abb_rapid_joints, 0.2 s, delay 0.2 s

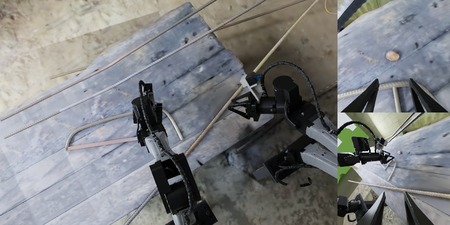R joints 5 49 25 -12 -39 14, 254 -105 167, 59 68 -44, 42 -73 -54, 38. L joints -9 106 53 5 9 17, 440 130 46, 63 -26 -73, -47 -88 -9, 61. Camera 64 263 1253, 25 -15 -96, -51 -86 0
T_ROB_R: MoveAbsJ [4.6,48.6,25.4,-11.5,-38.8,13.8], vmax, fine, tool0;
T_ROB_R: g_MoveTo 38.3;
T_ROB_L: MoveAbsJ [-9.5,105.7,53.3,4.7,9.0,17.3], vmax, fine, tool0;
T_ROB_L: g_MoveTo 61.4;

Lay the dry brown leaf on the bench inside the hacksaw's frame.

T_ROB_R: MoveAbsJ [2.1,46.0,13.3,30.8,-57.2,-18.5], vmax, fine, tool0;
T_ROB_R: g_MoveTo 43.9;
T_ROB_L: MoveAbsJ [-11.9,113.5,57.1,23.2,5.7,5.6], vmax, fine, tool0;
